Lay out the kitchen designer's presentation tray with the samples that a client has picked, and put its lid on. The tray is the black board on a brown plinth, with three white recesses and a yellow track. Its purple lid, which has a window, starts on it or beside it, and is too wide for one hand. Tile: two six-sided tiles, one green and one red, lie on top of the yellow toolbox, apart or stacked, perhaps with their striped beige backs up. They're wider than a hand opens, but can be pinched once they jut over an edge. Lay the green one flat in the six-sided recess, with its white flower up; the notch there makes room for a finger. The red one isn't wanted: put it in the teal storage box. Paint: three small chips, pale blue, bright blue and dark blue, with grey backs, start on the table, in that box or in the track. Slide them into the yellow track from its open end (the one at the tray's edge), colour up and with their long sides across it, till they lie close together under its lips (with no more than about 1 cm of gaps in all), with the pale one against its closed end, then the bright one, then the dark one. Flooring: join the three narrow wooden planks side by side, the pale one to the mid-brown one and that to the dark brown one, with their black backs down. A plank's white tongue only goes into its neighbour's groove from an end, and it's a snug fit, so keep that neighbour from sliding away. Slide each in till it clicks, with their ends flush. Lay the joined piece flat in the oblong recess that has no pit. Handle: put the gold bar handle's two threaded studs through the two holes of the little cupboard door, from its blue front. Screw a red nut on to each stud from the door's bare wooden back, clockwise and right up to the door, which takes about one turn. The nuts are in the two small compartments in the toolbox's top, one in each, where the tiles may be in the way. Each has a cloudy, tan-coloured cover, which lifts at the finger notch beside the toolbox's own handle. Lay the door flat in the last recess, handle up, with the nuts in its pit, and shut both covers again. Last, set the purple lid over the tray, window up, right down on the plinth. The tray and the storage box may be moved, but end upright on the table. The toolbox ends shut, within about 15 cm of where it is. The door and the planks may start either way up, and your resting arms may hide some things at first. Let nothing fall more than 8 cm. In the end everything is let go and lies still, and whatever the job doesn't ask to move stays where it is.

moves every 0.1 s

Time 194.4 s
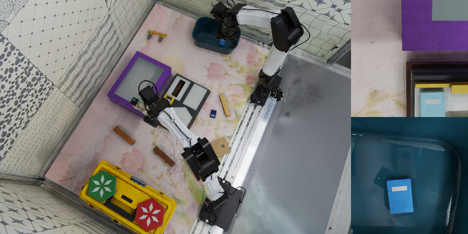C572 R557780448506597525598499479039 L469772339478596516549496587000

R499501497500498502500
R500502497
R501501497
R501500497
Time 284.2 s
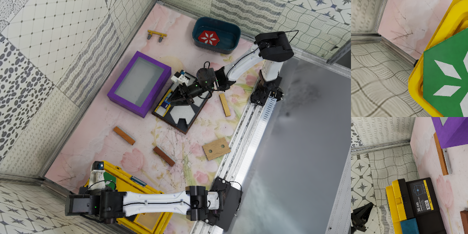C572 R487754347412521458523597499043 L418732258447581525584554502000

R464493443497485509500 L498503500
R465494442498484508494 L499503500
R466497441498484508494 L500502499
R467499441499483507494
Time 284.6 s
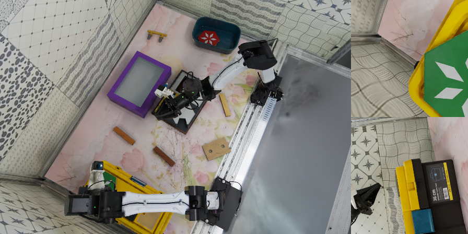C572 R474750328418511444514599499037 L417732258447581525584554502000

R468502441499483506500
R468505441500483506500
R469509440501483504500
R470514439501483503494
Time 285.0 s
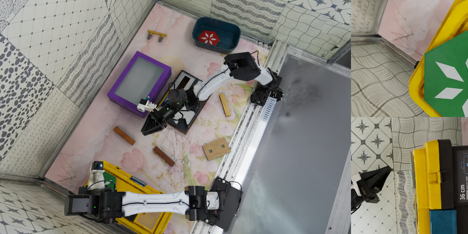C572 R463745312426501432504600498035 L417732258447581525584554502000

R470517439502483502494
R470519440502482501495
R470521440503482501500
R482526459503487498500
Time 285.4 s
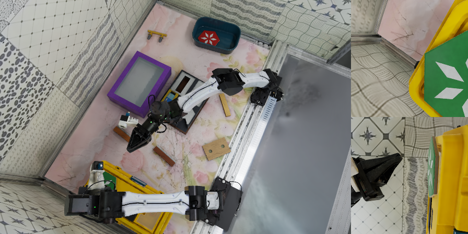C572 R450739292441491420492600495029 L417732258447581525584554502000

R495533477504492494500
R503538490505496491500
R502532494504498493500
R501527495503499495500
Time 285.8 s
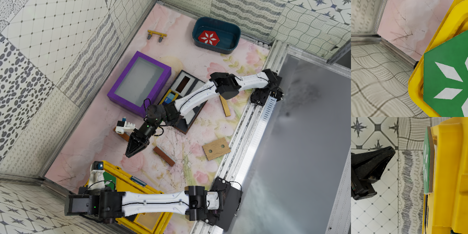C572 R450742289444495417496600497029 L417733258447581525584554502000

R500525496502499496500
R500524496502500497500
R500521496502500497500
R501513497
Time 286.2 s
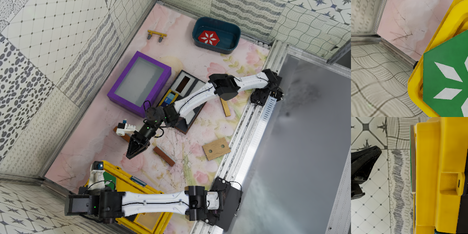C572 R450748288445498417499600499029 L417733258447581525584554502000

R501504499
hold
R499499502
R499497502
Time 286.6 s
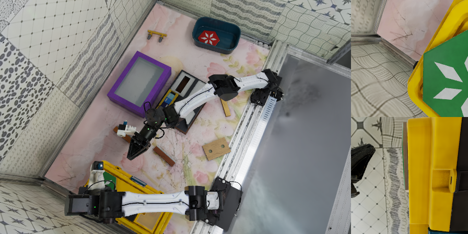C572 R450749287445499417500600499029 L417733258447581525584554502000

R499496502
R500496502
R500496501
R500495501
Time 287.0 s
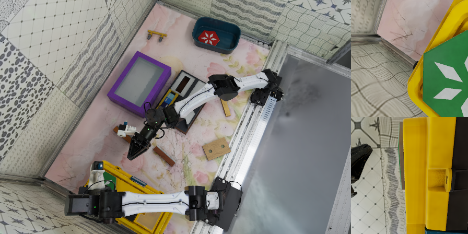C572 R450750287445500417500600500029 L417733258447581525584554502000

R499493501
R499493501
R499493501
R499493501
R499493501
R499493501
R500493501
R500494501
R500494501 L491512505
R500494501 L482525510500499502500
R500494501 L474536513
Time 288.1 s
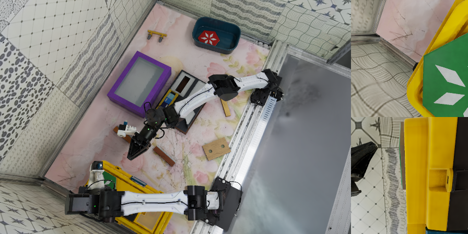C572 R450750288445500417500600500029 L416736259447581524584554502000

R500495501 L470541516
R500495500 L472534511
R500495500 L479529505500500500500
R500496500 L487518502
